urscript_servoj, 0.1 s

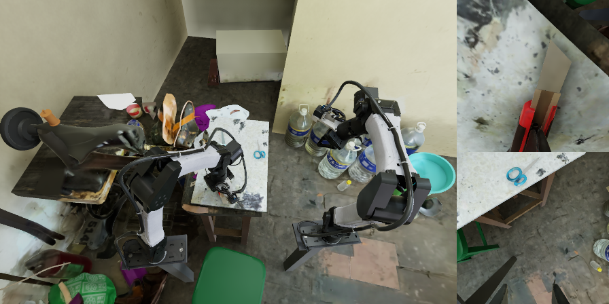R joints -17 77 76 -75 -26 -58, 270 -312 226, 33 36 -87, 71 -70 -2, 34. L joints -48 109 70 -53 -2 104, 225 68 36, 1 4 -100, -46 88 3, 0. Camera -200 50 905, 56 -3 -83, -10 -99 -3
servoj([-0.2903, 1.3444, 1.3261, -1.3130, -0.4457, -1.0127]) # right
rq_move(161) # right
servoj([-0.8435, 1.8948, 1.2282, -0.9316, -0.0306, 1.8221]) # left
rq_move(255) # left

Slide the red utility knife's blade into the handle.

rq_move(158) # right
servoj([-0.7983, 1.9428, 1.2414, -0.9313, -0.0303, 1.8579]) # left
